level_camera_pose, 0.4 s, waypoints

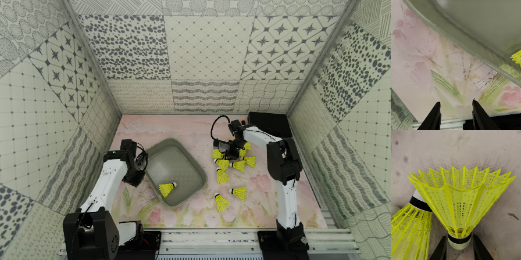R 180 859 507, -30 95 -3, 23 11 97, 32. L -277 761 325, -10 99 9, 93 13 -35, 37. Camera 878, 0 77 63, 100 0 0
R545715377470595497523511597032 L431690331490599509593513465037

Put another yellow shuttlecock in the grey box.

R543716377466594499523510597031 L418692336493599508595509469038
